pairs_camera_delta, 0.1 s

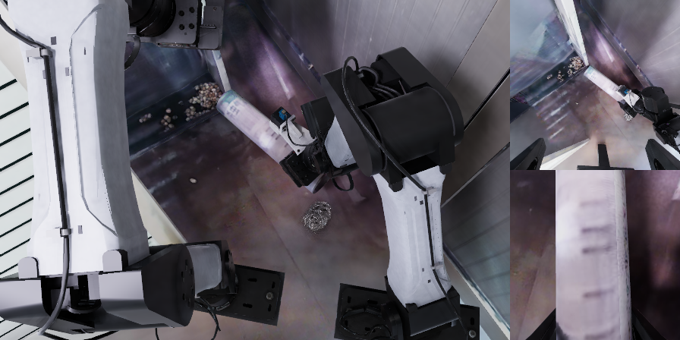R 90 -21 893, -28 4 96, 73 -64 24, 61. L -95 -175 523, 16 -10 98, 98 9 -15, 95. Camera 912, -11 -36 -93

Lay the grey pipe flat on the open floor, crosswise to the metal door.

R: position x=-14 y=+5 z=-1 rotation rx=-2.2 ry=-8.8 rz=-21.3 grip=-41
